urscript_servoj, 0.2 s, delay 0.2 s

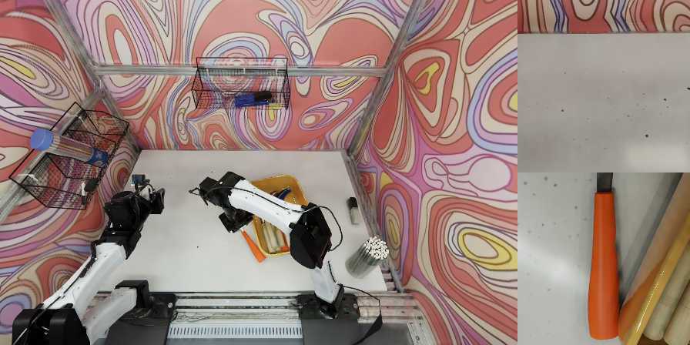R joints 55 114 107 -86 7 21, 223 -15 161, 7 -13 -99, 56 -81 15, 31. L joints 1 54 27 7 1 1, 336 305 200, 93 -2 -36, -2 -100 0, 50. Camera -139 -72 883, 64 0 -77, 0 -100 0
servoj([0.9648, 1.9969, 1.8634, -1.5085, 0.1271, 0.3697]) # right
rq_move(171) # right
servoj([0.0113, 0.9431, 0.4630, 0.1142, 0.0210, 0.0223]) # left
rq_move(117) # left

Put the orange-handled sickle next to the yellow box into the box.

servoj([0.9571, 2.1059, 1.8625, -1.4327, 0.1602, 0.3645]) # right
rq_move(166) # right
rq_move(116) # left
